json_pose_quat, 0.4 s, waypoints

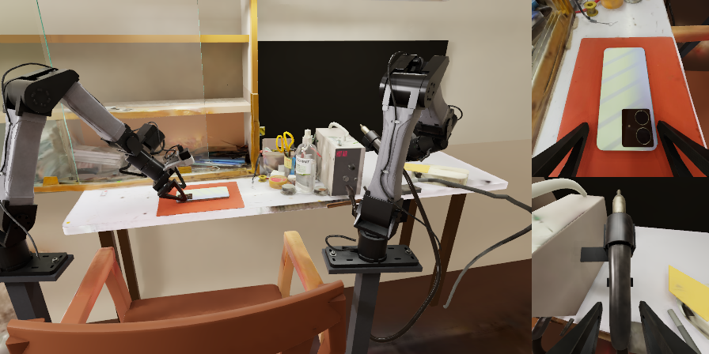R 374 -578 117, 79 31 -52, 36 -93 -1, 50. L 332 92 26, 14 -68 -72, -98 -19 -1, 92. Camera -628 -134 475, 92 -3 -39, -4 -100 0
{"right": {"position": [0.374, -0.578, 0.117], "rotation": [0.094, -0.859, -0.155, -0.479], "gripper": 0.050}, "left": {"position": [0.332, 0.092, 0.026], "rotation": [0.232, 0.714, -0.593, 0.292], "gripper": 0.092}}

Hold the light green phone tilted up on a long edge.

{"right": {"position": [0.375, -0.577, 0.115], "rotation": [0.098, -0.861, -0.150, -0.476]}, "left": {"position": [0.328, 0.095, 0.021], "rotation": [0.233, 0.722, -0.589, 0.279]}}
